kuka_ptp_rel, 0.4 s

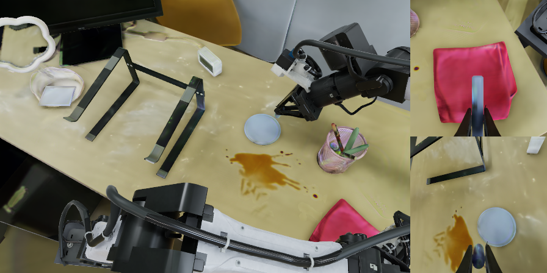R joints 46 118 96 -31 -22 -5, 320 30 137, 10 67 -74, 87 -41 -25, 13. L joints -95 124 100 -43 -22 -42, 18 -112 90, 35 -41 -84, -75 -66 1, 13. Camera -75 148 695, 48 8 -87, 9 -100 -4

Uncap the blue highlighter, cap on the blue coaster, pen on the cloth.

R: PTP_REL {A1 1.12, A2 11.98, A3 13.59, A4 -4.31, A5 8.93, A6 -2.25}
R: GRIP(0.0)
L: PTP_REL {A1 1.37, A2 8.47, A3 12.03, A4 -3.86, A5 5.23, A6 0.23}
L: GRIP(0.0)
